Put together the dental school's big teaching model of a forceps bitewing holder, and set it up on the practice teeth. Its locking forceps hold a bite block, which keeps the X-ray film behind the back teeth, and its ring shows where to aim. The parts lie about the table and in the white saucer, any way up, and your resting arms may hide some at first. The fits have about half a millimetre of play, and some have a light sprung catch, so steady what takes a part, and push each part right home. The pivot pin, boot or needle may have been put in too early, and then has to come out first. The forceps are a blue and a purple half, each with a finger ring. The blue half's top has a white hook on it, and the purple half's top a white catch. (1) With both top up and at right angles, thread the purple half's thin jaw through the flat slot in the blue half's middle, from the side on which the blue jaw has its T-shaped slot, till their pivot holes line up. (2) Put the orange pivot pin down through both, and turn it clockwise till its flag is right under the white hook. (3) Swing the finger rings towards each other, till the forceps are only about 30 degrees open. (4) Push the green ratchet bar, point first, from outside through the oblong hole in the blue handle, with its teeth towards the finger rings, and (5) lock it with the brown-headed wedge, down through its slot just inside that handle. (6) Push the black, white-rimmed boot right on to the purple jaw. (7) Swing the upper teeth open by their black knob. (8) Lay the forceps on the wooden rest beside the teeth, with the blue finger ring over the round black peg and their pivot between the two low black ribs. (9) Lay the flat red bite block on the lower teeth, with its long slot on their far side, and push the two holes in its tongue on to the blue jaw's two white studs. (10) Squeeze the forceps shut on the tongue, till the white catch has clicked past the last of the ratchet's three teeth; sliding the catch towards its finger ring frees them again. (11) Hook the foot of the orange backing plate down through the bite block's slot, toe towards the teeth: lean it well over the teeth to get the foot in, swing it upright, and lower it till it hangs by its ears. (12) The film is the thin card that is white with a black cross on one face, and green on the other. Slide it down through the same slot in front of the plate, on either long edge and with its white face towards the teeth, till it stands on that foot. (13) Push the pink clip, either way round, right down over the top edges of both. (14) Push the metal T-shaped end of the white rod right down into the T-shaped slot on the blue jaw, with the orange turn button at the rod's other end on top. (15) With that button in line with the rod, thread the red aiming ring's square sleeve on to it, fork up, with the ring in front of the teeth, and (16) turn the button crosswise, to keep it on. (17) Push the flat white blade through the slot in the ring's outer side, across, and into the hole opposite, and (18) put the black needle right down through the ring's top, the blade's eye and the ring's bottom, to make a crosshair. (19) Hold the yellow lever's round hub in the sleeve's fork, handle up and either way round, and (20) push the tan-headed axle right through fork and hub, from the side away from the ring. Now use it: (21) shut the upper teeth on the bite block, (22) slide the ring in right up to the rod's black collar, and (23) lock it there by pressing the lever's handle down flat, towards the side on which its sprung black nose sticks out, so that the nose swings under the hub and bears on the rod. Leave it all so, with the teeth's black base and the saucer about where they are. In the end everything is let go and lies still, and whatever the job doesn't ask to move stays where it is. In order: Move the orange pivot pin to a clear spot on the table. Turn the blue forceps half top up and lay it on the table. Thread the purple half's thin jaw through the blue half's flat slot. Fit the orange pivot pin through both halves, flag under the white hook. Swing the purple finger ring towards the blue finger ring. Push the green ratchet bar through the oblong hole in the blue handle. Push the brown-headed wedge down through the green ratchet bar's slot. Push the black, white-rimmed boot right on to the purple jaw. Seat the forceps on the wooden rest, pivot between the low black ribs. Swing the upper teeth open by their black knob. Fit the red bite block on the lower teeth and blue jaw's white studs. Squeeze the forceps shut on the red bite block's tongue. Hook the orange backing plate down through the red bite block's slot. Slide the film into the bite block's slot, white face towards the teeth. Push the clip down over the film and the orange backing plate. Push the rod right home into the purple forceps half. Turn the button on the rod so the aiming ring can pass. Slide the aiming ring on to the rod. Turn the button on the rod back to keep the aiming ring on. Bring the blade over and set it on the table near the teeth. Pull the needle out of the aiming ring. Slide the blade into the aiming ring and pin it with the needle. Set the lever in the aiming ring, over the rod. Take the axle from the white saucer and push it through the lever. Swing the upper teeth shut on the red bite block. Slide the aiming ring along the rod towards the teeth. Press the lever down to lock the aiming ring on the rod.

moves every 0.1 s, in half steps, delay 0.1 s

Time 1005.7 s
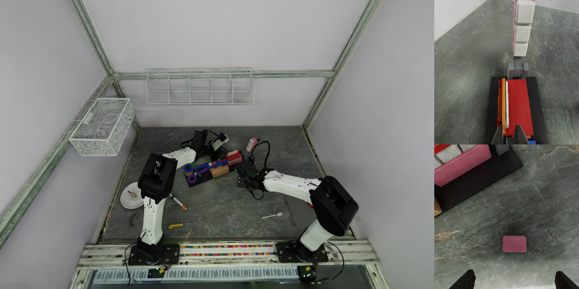C551 R543703355501587550599505490073 L507691394580550534538502408011

L499506502
L499506502
L499504502
L499504502
L499504502
L499504502
L499504502
R500500500500500500478 L499504502
R500500500500500500478 L499504502
R500500500500500500488 L499504502
L500504500
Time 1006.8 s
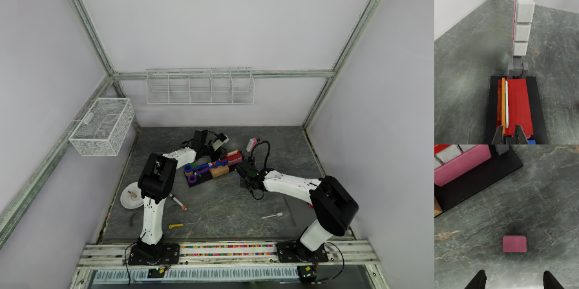C551 R543703355501587550599505490052 L507691394580550534538502408011

L500504500
L500504500
L500504500
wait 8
R500512512
R499524521
R497530527502498501500
R493524522
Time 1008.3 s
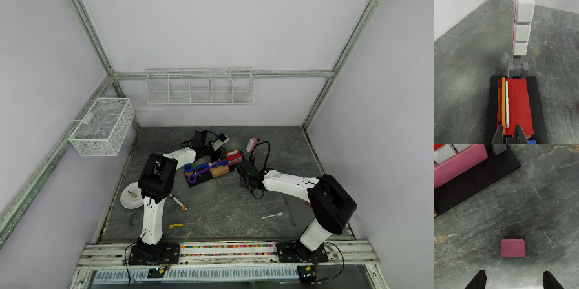C551 R544706357503587549599503488052 L507691394580550534538502408011

R491518518502496504500
R491516513
R494520513
R495520508
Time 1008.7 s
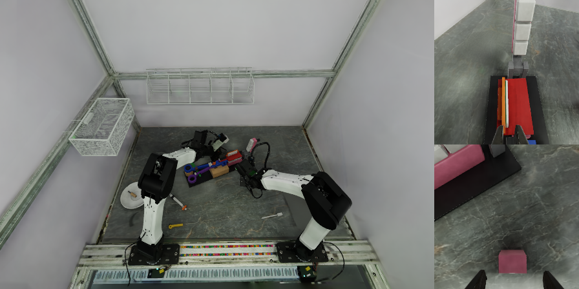C551 R545708359503586551599504488052 L507691394580550534538502408011

R494514506
R492514505499498502500
R494516506
R495516504
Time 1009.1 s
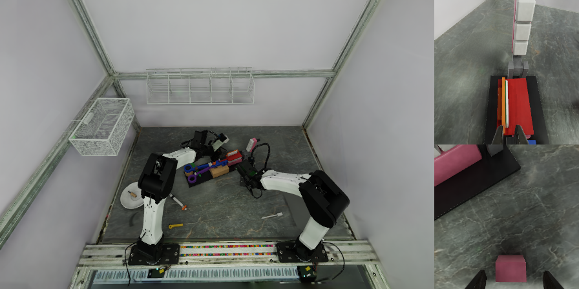C551 R545711359503586550599503488052 L507691394580550534538502408011

R495510504
R493504503
R493504500
R493504500
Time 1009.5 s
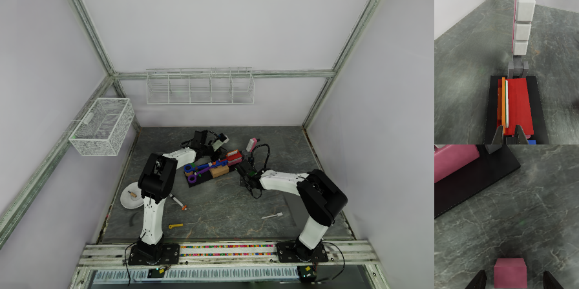C551 R545711360503586551599504488052 L507691394580550534538502408011

R496504500
R496504500
R497502498
hold
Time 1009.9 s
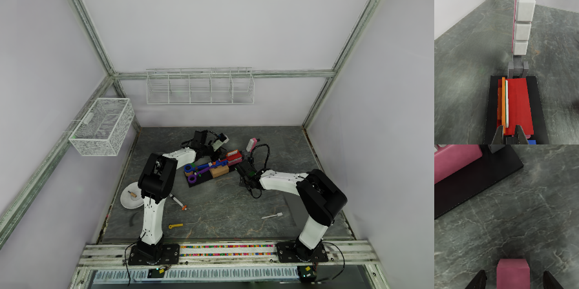C551 R544712360502586550599504489052 L507691394580550534538502408011

hold
hold
R500500500498500499464
R500500500498500499464
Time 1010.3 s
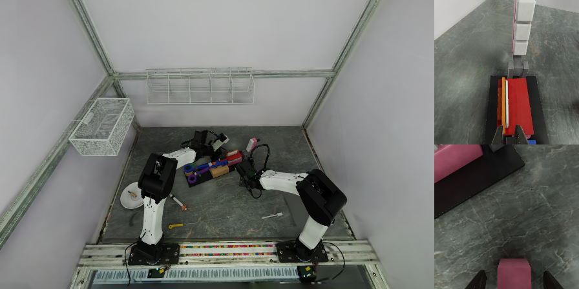C551 R544712360502587550599504489035 L507691394580550534538502408011

R500500500500500500481
R500500500500500500489
R500500500500500500489
R500500500500500500489
R502488497497496498490 L490492501498488499500
R505478492493494496490 L479482499497476501500
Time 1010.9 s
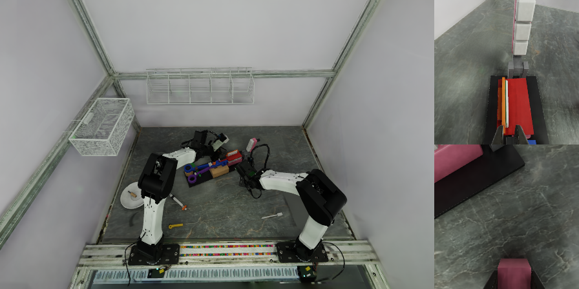C551 R544712360502587550599504489027 L507692394579551534539502408011

R506468487491492492490 L471470498498466499500
R508460484489492491490 L468438501502462497500
R492440509495486497490 L468422498508462495500
R477424533499480502490 L469430489508464495500
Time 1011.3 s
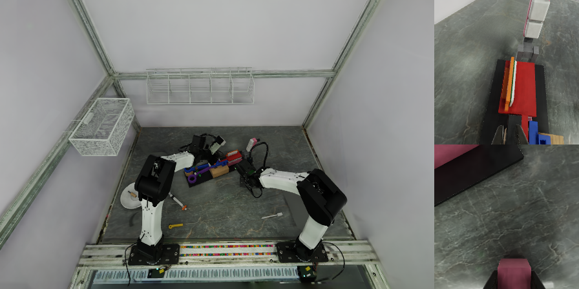C551 R545710358504590544600498494027 L501693391571555544554498416011

R467414552503474507490 L472446477505466496500
R473430542504478505490 L482456484505476496500
R474444540499476502490 L482456484505474496500
R472454544496474500490 L478456483506470494500
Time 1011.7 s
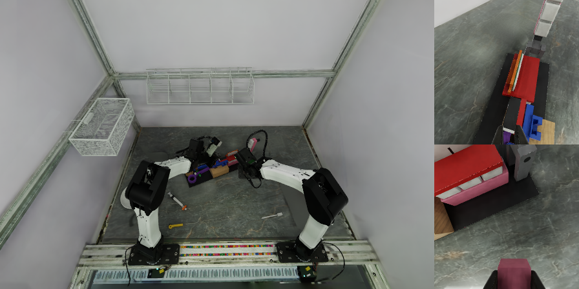C551 R541699367497589546600502504027 L497692386564557552565498424011

R467450559497474501490 L472458473505468496500
R463452564497472501490 L472456473506466494500
R465456563496470500490 L470456476506466494500
R463460562496468500490 L469458478506464494500
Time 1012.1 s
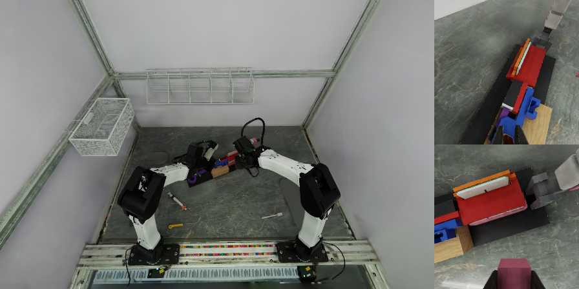C551 R535692379490589545599503516027 L492692378554559560575497434011

R463466562498468499490 L471460479505464496500
R462470563498468499490 L471462479505466496500
R461472565500466500490 L469464478505466496500
R471480545497474501490 L476468485505474496500
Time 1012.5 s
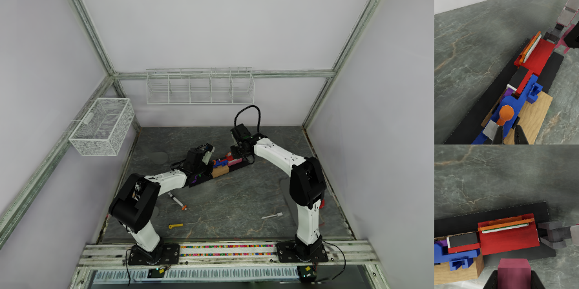C551 R529687391483588544595503530027 L488691372545560566584497446011

R483498527497480501490 L475472487505472496500
R488512516496484500490 L473474487505470496500
R484520518497486501490 L469478482502468497500
R483522527499488502490 L467474481504466498500
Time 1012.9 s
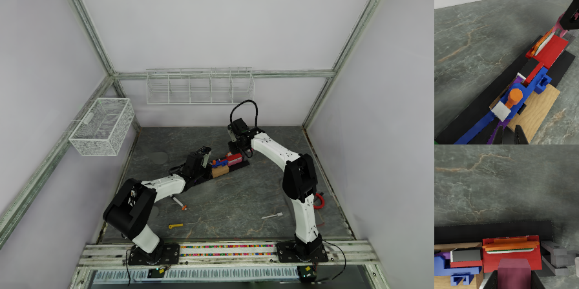C551 R527689396481589541593502538027 L485692368536561571590497457011

R487510520501492503490 L462476481502464497500
R490496515502494504490 L459482476501462498500
R491484511504496505490 L454488475498460499500
R492484509504498505490 L452490474498460499500
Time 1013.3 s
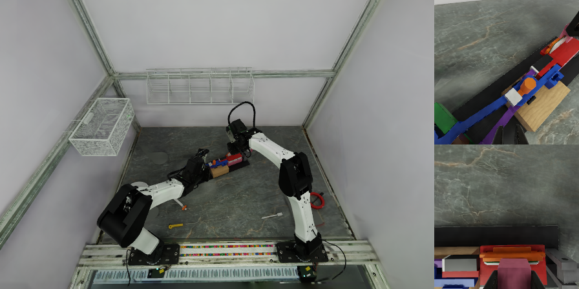C551 R526692397480590539591502541028 L481691364524562575596497472011

R495486508 L447492464498454499500
R495486508 L442494453497450501500
R495486508 L437496446497446501500
R496488507 L431498444496442502500
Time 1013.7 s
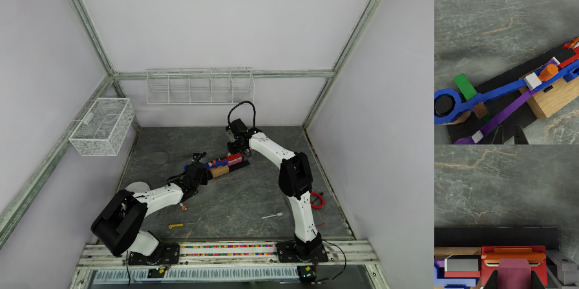C551 R526691398479590539591503541028 L476692357509564577600497491011

R497494505 L425502443496438502500
L423506441496438502500
L421508438496438502500
L420508437496438502500
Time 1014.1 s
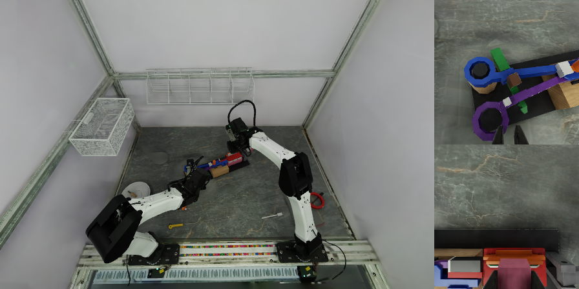C551 R525690398478589540591504541028 L471694349489567574598497518011

L421508435496438502500
L422506436497438505500
L427504439497442505500
L433504445498444506500
